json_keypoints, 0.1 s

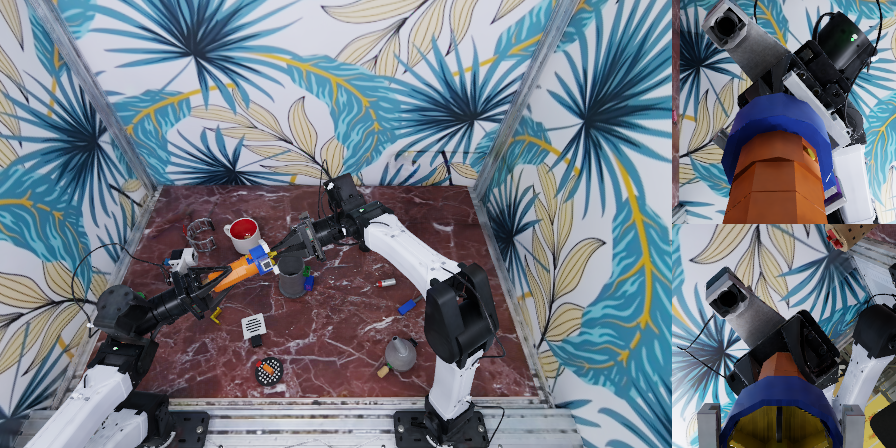R 290 48 285, -31 93 -21, -55 -36 -75, 14. L 233 141 279, 50 -86 6, 0 7 100, 38. Camera -109 -65 883, 62 -1 -78, 0 -100 1
{"right": {"points": [327.9, -62.6, 310.0, 299.7, 54.6, 297.6, 280.9, 42.4, 271.8]}, "left": {"points": [172.8, 244.2, 271.8, 233.2, 143.0, 308.3, 233.2, 138.7, 250.6]}}

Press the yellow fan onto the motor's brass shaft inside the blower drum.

{"right": {"points": [326.4, -60.3, 310.9, 293.8, 54.3, 292.9, 282.7, 46.8, 277.3]}, "left": {"points": [172.8, 244.4, 272.0, 233.3, 142.6, 301.5, 233.3, 139.4, 257.9]}}
